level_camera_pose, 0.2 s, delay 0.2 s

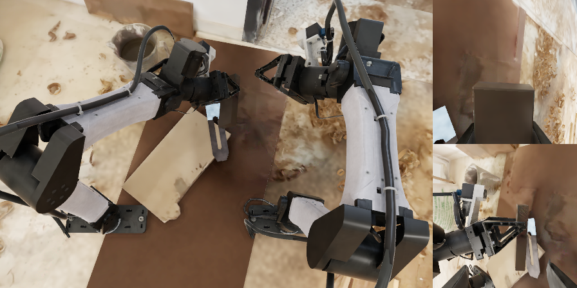R 123 554 329, -66 62 42, 69 72 2, 71. L 37 667 360, 70 65 31, 70 -71 -9, 47. Camera 780, 1 95 31, 100 -1 0
R531639332434562542569572502071 L509667340570565531570429491047

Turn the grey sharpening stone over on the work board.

R518642331414535537538592501070 L501655342589534529537407496002
